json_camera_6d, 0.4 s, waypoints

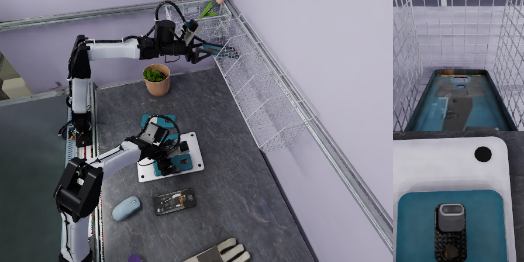R -84 128 993, 57 35 75, 20 82 -53, 92. L 39 -346 985, 95 -9 30, 25 79 -56, 76. Camera 929, 0 -57 -82
{"right": {"position": [-0.084, 0.128, 0.993], "rotation": [0.799, -0.454, -0.395, 0.203, 0.822, -0.532], "gripper": 0.092}, "left": {"position": [0.039, -0.346, 0.985], "rotation": [0.189, -0.608, -0.771, 0.251, 0.789, -0.560], "gripper": 0.076}}

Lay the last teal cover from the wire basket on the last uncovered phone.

{"right": {"position": [-0.066, 0.071, 0.938], "rotation": [0.802, -0.116, -0.586, 0.016, 0.985, -0.173], "gripper": 0.093}, "left": {"position": [-0.109, -0.343, 0.910], "rotation": [0.192, -0.637, -0.747, 0.253, 0.767, -0.589], "gripper": 0.062}}
